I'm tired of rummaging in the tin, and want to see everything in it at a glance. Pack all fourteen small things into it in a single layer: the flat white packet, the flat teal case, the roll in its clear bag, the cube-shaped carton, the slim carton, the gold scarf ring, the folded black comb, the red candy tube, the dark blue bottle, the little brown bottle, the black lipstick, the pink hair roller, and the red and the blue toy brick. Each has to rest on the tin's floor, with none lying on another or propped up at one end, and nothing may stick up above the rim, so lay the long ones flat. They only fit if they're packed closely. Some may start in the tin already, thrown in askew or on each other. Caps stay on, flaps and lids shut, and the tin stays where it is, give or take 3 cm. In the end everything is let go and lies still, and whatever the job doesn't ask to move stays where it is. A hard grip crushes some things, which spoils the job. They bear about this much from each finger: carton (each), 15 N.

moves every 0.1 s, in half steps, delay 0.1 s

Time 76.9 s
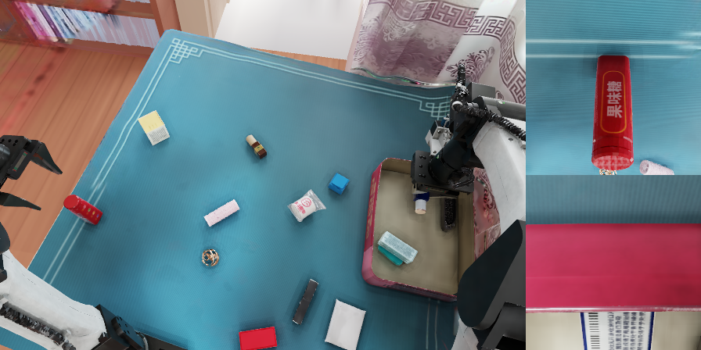C565 R580667312500600498598500479026 L405646303537593491528499596067

R499514506
R501518508
R502518512
R502520512
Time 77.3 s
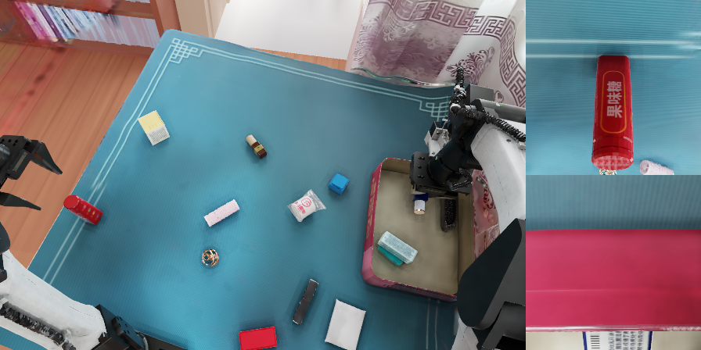C565 R580668313500600499598500479026 L405646303537593491528499596067

R500520510
R500516508
R500512508
R499508504
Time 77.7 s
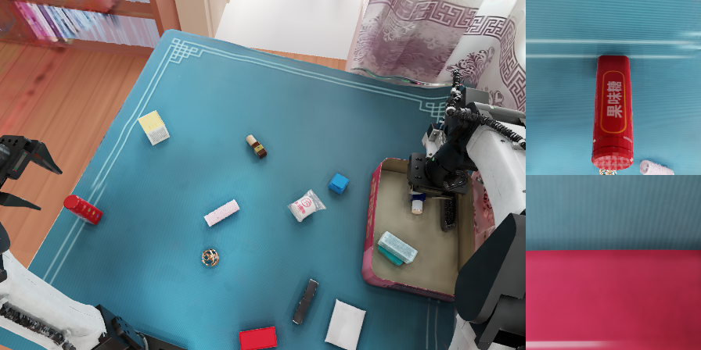C565 R580671314500600499598500479026 L405646303537593491528499596067

R498506502
R498506500
R498504500
R498504500
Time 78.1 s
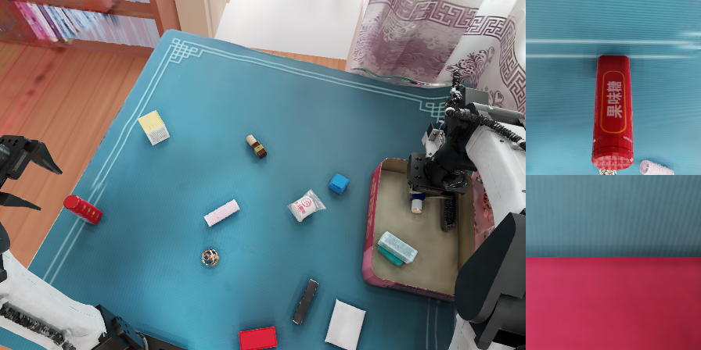C565 R580672314500600499598500479026 L405646303537593491528499596067

R498504500
hold
hold
hold
hold
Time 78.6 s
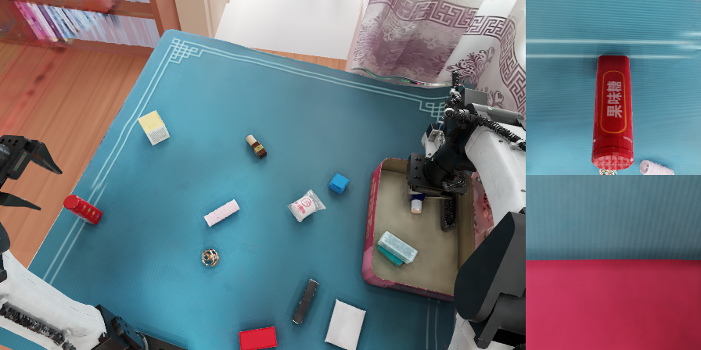C565 R580672314500600499598500479026 L405646303537593491528499596067

hold
R500500498500500500515
R500500498500500500515
R500498500500500500510
hold
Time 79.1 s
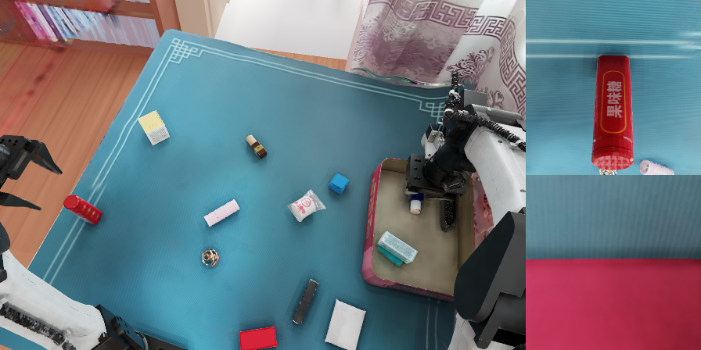C565 R580673314500600499598500479040 L405646303537593491528499596067

R500496502
R500496502
R500476500
R500454500
R498424498500498500500
R497394494502494500500
R490388480502480500500
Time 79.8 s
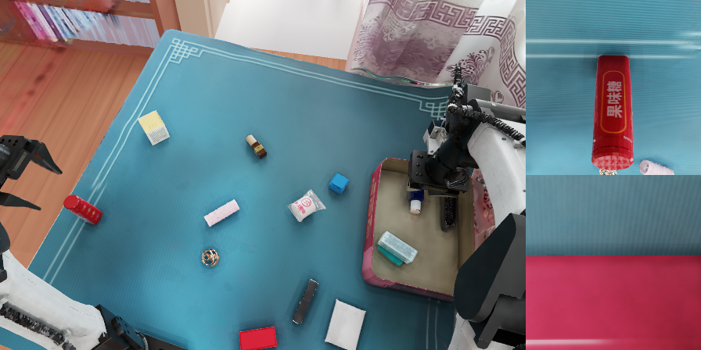C565 R581669315500600500598500479041 L405646303537593491528499596067

R484390460502464498500
R479398441500454498500
R473406434500446500500
R470428428498444500506
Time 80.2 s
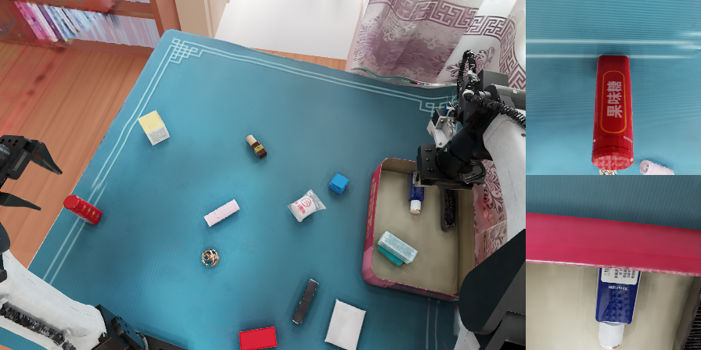C565 R580658312501600501600499493041 L405646303537593491528499596067

R469450433498440500506
R468462437498440500500
R469464445502440500500
R470464451506440499500
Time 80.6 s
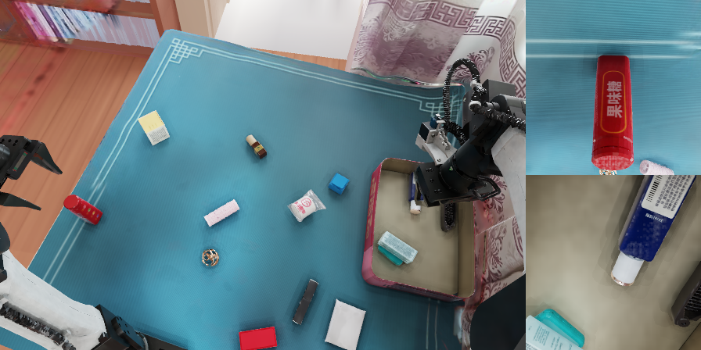C565 R577654302500600497598500519046 L405646303537593491528499596067

R473464456510440498500
R474466460512440498500
R475470464512440498500
R477474464512440498500
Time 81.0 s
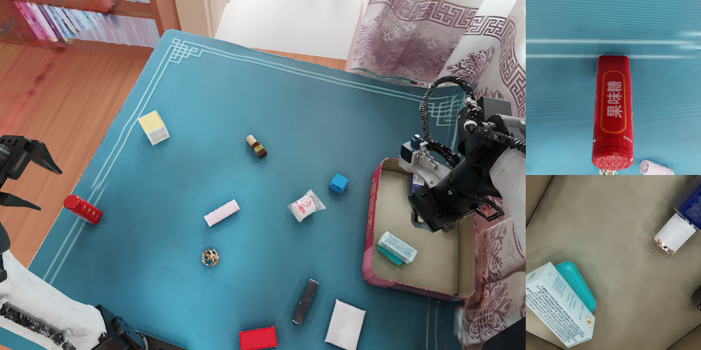C565 R573653293500600496589502545046 L405646303537593491528499596067

R477478466512442500500
R484476479512456500500
R485478485512460500500
R484482489512464500500
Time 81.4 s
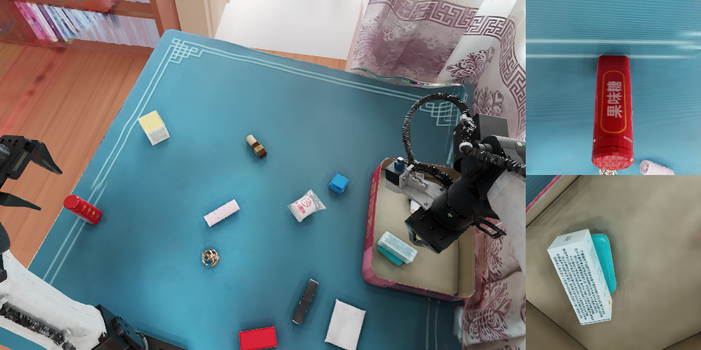C565 R571653287500600497576502565046 L405646303537593491528499596067

R483486483510466500500
R486482490510474500500
R489482494510480500510
R489484494510484500510
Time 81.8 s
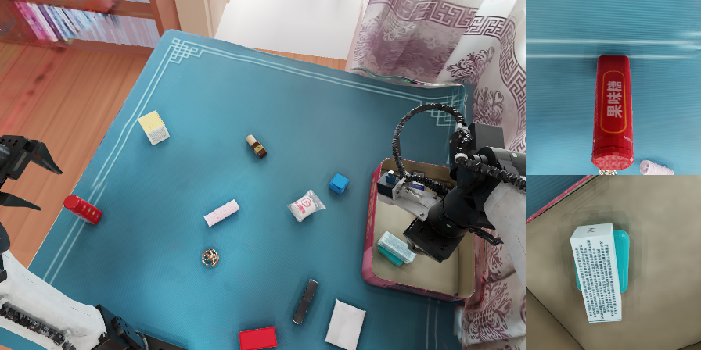C565 R569655285500600497567502574048 L405646303537593491528499596067

R488488490508486500505
R488488490506486501500
R488486492508488500500
R489484496508490500500
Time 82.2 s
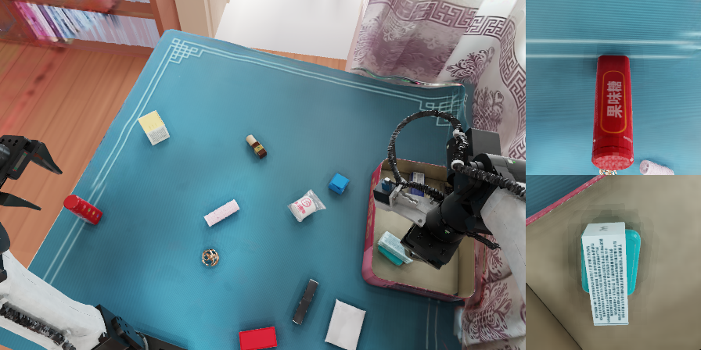C565 R569656283500600497563502577056 L405646303537593491528499596067

R489480498508492500500
R492476501508494500500
R492476501508496500500
R492476501508496500500
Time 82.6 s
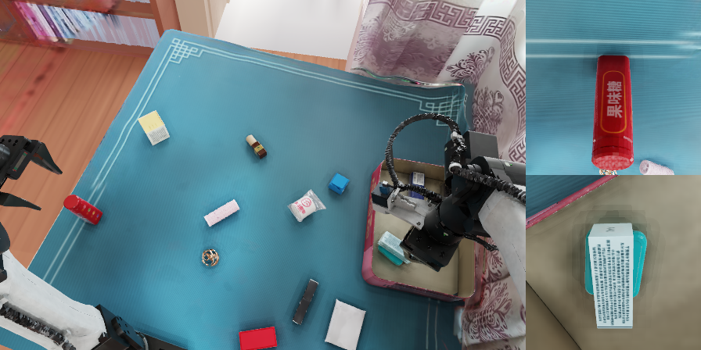C565 R569657283500600497562503579056 L405646303537593491528499596067

R492476501508496500500
R494480499508496500500
R496488499
R497496496
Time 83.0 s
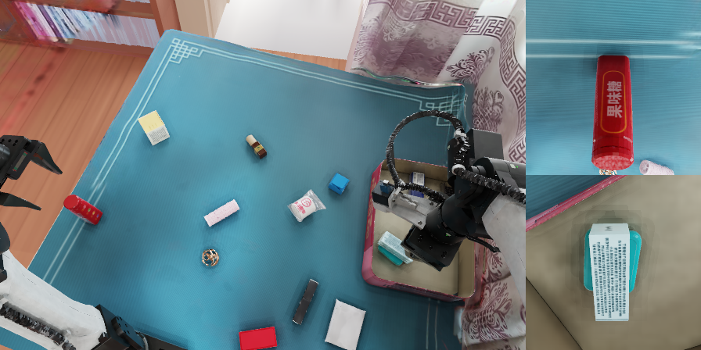C565 R568654283501600500560499580056 L405646303537593491528499596067

R498504498
R498504498
R498504498
hold
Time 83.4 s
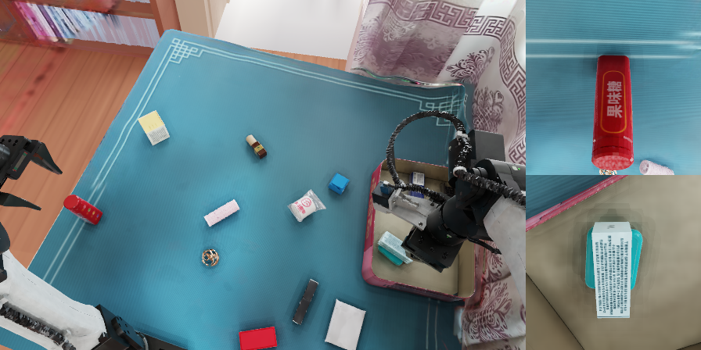C565 R568654283501600501560499580056 L405646303537593491528499596067

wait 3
R498520509504500501500
R495538517506500501500
R494552509502500502500
R495550505
R498544502498500502500
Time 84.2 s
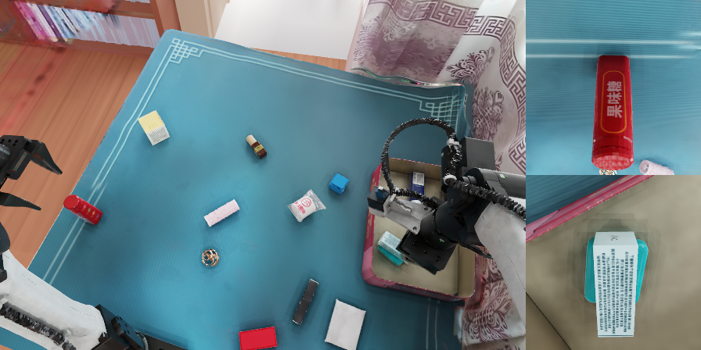C565 R567658283501600502559498580056 L405646303537593491528499596067

R499532504
R500520508
R499516504
R498516500
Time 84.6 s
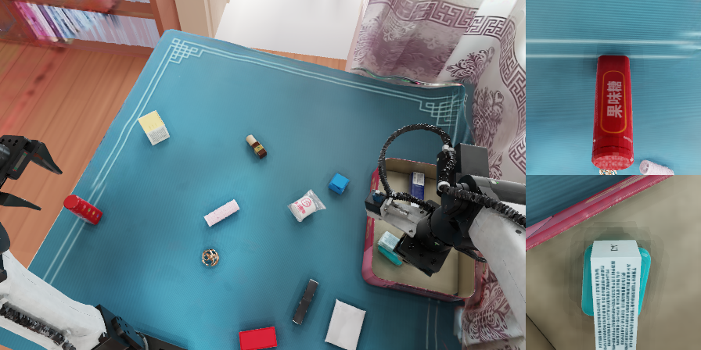C565 R567661283501600503559497580056 L405646303537593491528499596067

R498516500
R498514498
R498518502
R499518506502500502500
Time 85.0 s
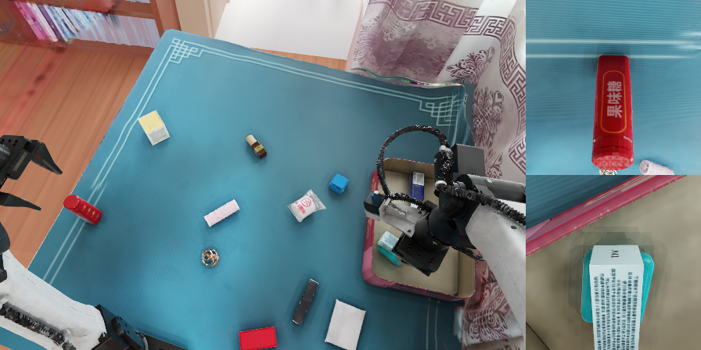C565 R567663283501600501559499581056 L405646303537593491528499596067

R501522508
R501516506
R501514504
R500514500
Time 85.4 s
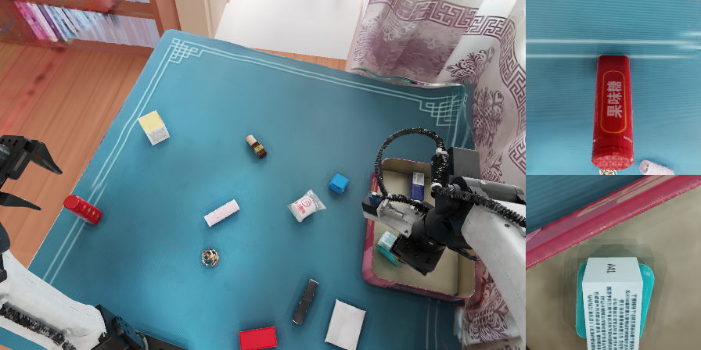C565 R567666284500600502559498581056 L405646303537593491528499596067

R499516496498502500500
R499518494
R499512496
R499508496
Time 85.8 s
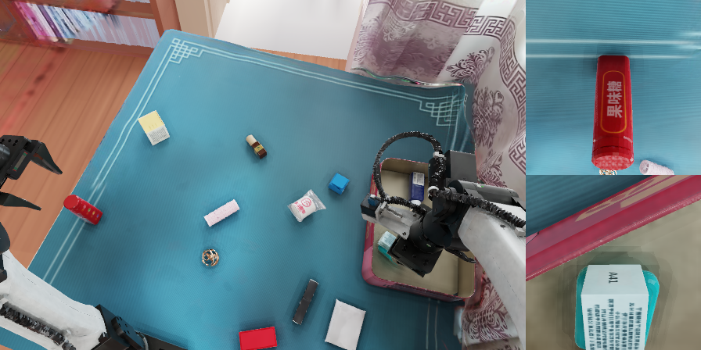C565 R567668283500600501559499581056 L405646303537593491528499596067

hold
hold
hold
hold
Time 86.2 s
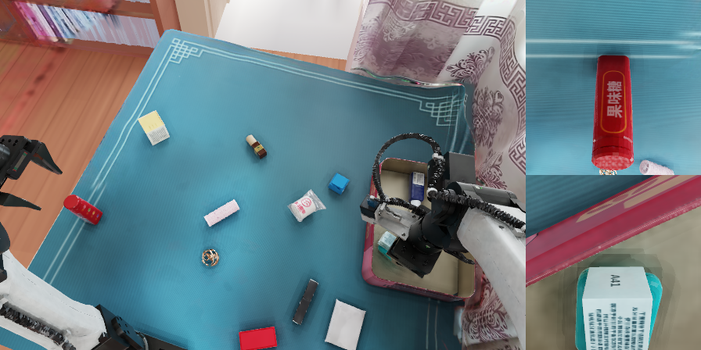C565 R567669283500600501559499581056 L405646303537593491528499596067

hold
R500500498498500500495
R500500500498500500495
R500500500498500500495
R500498500500500500495
R500496502500500500495
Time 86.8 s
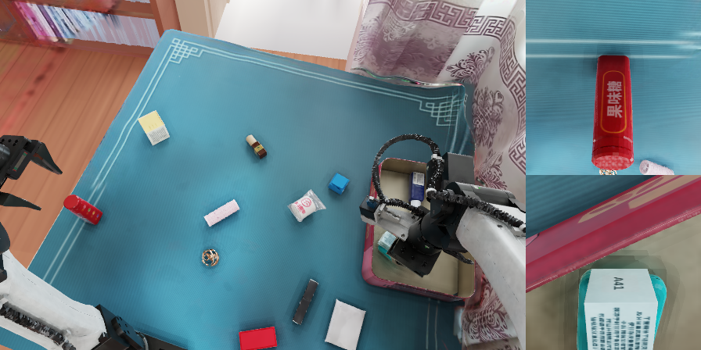C565 R567669283500600501559499581049 L405646303537593491528499596067

R500496500500500500495
R500496500500500500495
R500496500500500500495
R500496502500500500495
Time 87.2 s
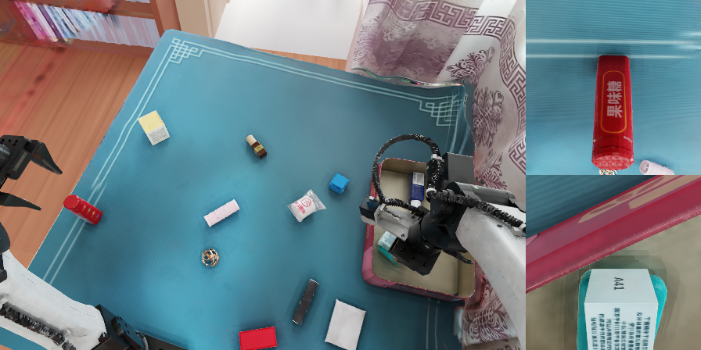C565 R567669283500600501559499581042 L405646303537593491528499596067

R500496502500500500495
R500496502500500500495
R500496500500500500495
R500496500500500500495
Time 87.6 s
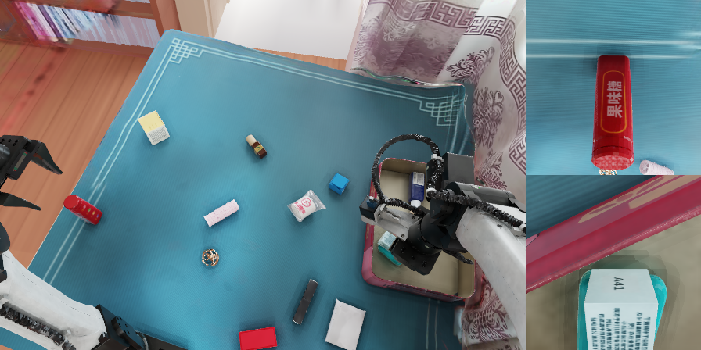C565 R567669283500600501559499581035 L405646303537593491528499596067

R500496500500500500495
R500496502500500500495
R500496500500500500495
R500498500500500500495
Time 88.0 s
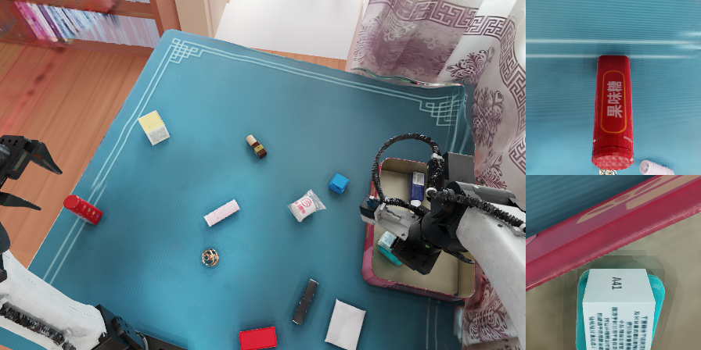C565 R567669283500600501559499581027 L405646303537593491528499596067

R500500498500500500495
hold
hold
hold
